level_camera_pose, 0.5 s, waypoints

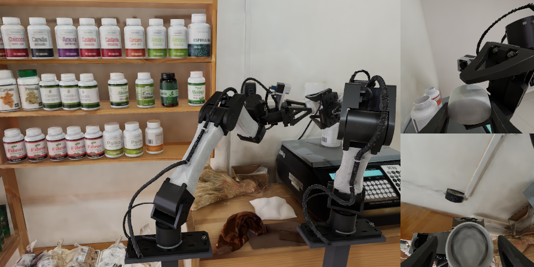R 387 214 985, -45 7 89, 33 94 9, 74. L 374 221 990, 94 -28 -19, -16 13 -98, 48. Camera 604, 0 30 95, 100 0 0
R597554496455507589533594509074 L594555498594472481484513402048

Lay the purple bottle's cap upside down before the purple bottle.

R597554496455508589533594508014 L593555498594472481484513402004
